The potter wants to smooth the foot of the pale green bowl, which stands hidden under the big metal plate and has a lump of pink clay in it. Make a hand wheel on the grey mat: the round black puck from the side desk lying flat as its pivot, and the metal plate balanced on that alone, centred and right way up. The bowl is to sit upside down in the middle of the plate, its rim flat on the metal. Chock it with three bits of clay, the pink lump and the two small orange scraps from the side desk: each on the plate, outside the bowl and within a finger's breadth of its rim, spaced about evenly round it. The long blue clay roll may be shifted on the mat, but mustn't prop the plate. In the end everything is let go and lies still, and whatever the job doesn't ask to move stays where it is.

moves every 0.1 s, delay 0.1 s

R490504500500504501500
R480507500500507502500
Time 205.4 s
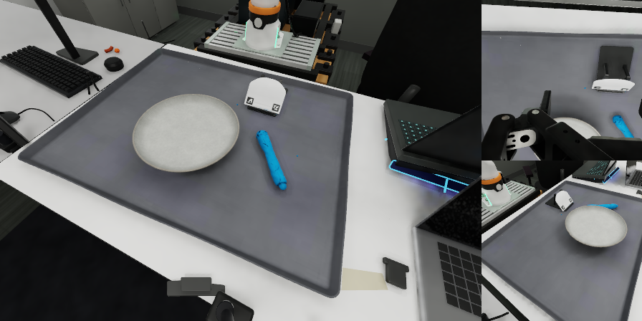C556 R515516417490599504590511459089e549459531

R466512499500512503500
R455515499499515504500
R450516499500517505500
R448517499500518505500
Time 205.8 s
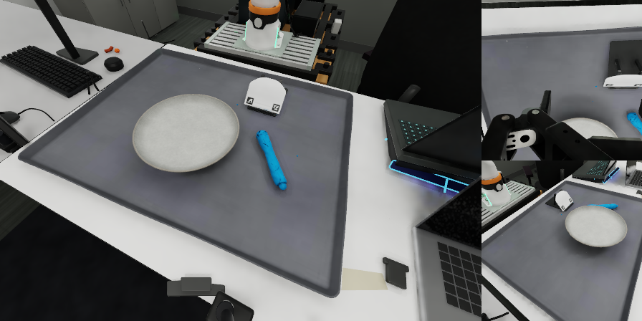C556 R507519417489599504586512450089e550458529

R449517499500519506500
R449517500500519506500
R449517500500519506500
R449517501500520506500
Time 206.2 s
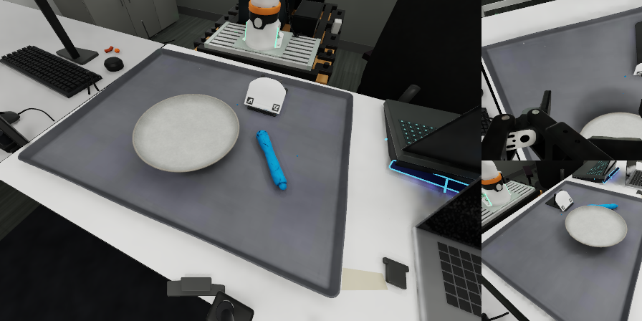C556 R493525416485599506575515436089e552455523

R450518501500520506500
R450519501500521506500
R450519501500521506500
R450519502500521506500
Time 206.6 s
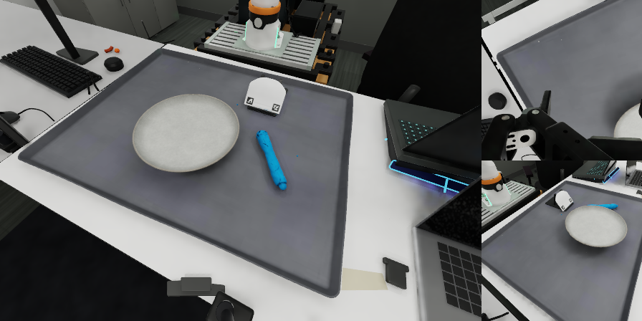C556 R480530417482598509561518423089e551452515

R450519502500521506500
R450519502500522506500
R450519502501522506500
R450519502501522506500
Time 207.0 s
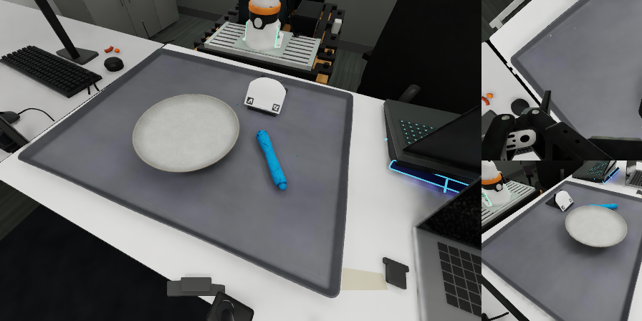C556 R467537418480597512542520412089e548449506

R450519500501523507500
R450519500501523507500
R450519499501523507500
R450519499501523507500
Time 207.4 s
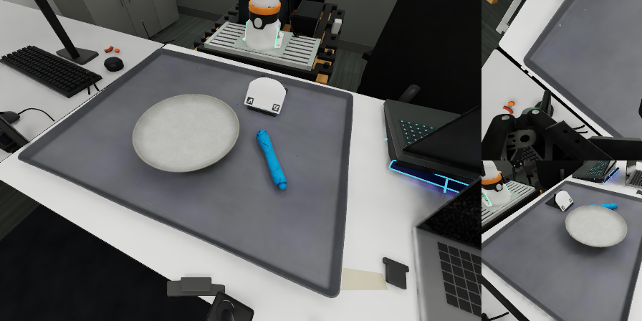C556 R454544419478596517521521404089e542446497

R450520500501524507500
R450521500501524507500
R451522500500524507500
R451522500500524507500
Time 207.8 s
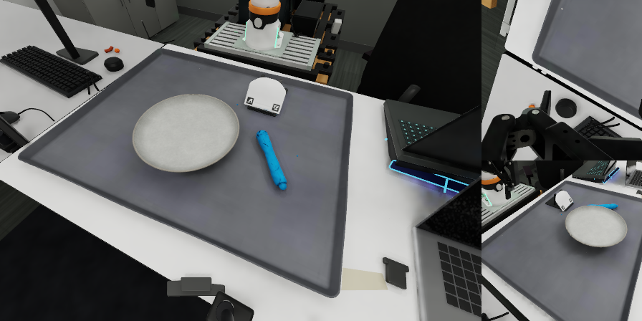C556 R441550421477595522496522402089e533444488

R451523500500525507500
R451523501500525507500
R451524501500525507500
R451525501500526507500
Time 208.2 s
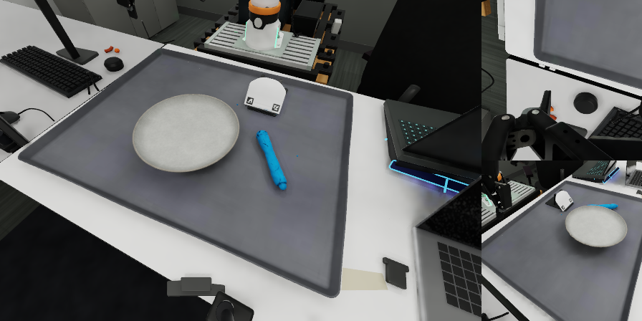C556 R429557423478594527471520406089e522445480

R451525501500526507500
R450526502500526507500
R450526504500526507500
R450527506500527507500
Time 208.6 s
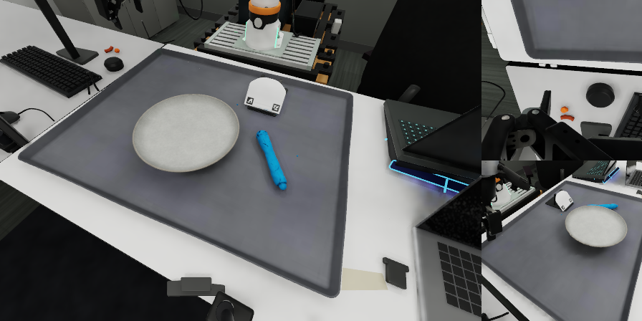C556 R417565424480593532447517417089e509447474

R451527507501527507500
R452527508501527506500
R453527509502527506500
R454526510502528506500
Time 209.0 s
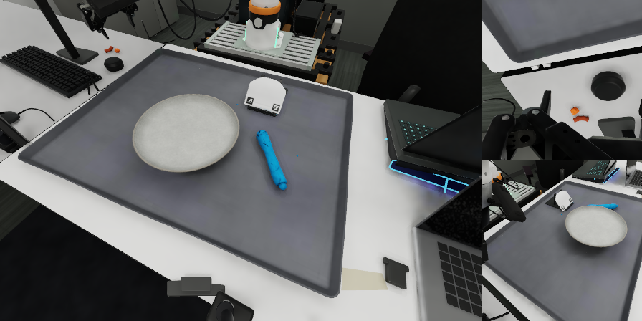C556 R405574426483592535426512434089e496453469

R454526510502528507500
R456526510502527507500
R467518507503520505500
R471516506503518504500
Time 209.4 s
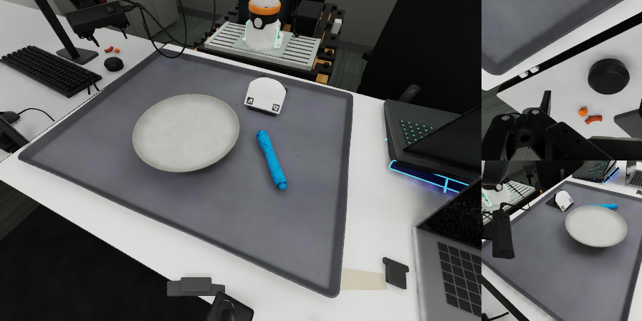C556 R393582429487591538411506455089e485460464

R475513505502517503500
R477511505502516503500
R480510505502515502500
R484508503501513502500
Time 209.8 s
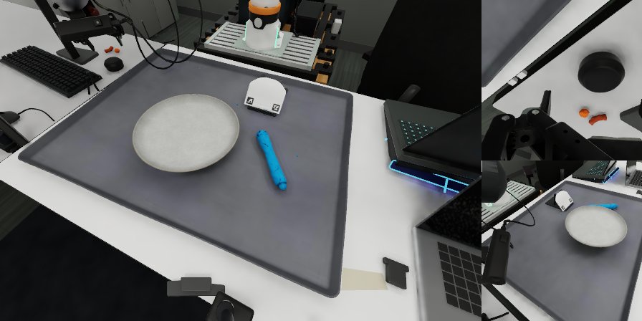C556 R386587431489591541405503469089e479466461

R487507502501511501500
R490505501501510501500
R491504501501509500500
R492504501501509500500
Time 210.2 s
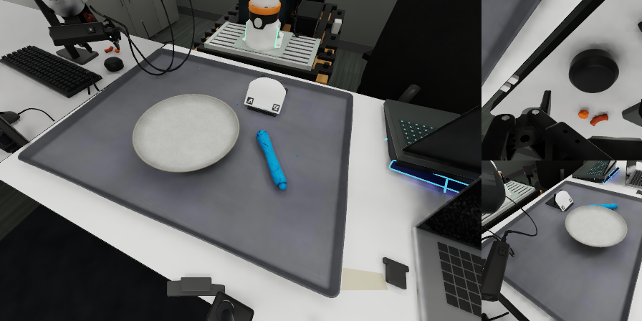C556 R382590432491590542403501477089e475469460

R492504501501509500500
R493503501501508500500
R496501500501506499500
R498500499501505499500
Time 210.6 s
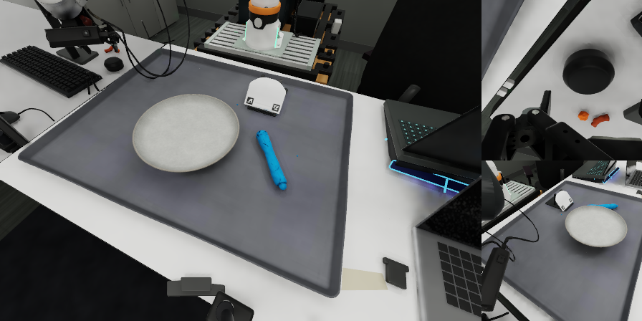C556 R380592433492590542402499482089e474472459

R500498499500504499500
R501497499500504499500
R501497500501503499500
R501497500501503499500
